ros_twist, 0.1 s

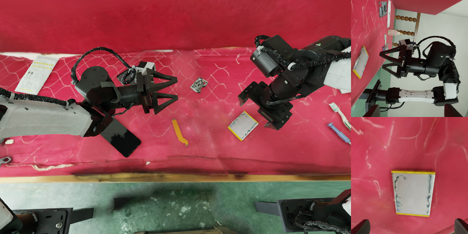R 280 -247 77, 3 3 -100, -76 -65 -4, 88. L 322 -1 155, 13 -99 2, 14 4 99, 67. Camera 63 6 554, 41 -2 -91, -3 -100 1

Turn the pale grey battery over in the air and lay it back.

right_twist: {linear: {x: 0.002, y: -0.005, z: -0.135}, angular: {x: -0.05, y: 0.10, z: -0.05}}
right_gripper: {position: 0.089}
left_twist: {linear: {x: 0.000, y: 0.000, z: 0.000}, angular: {x: 0.00, y: 0.00, z: 0.00}}
left_gripper: {position: 0.068}
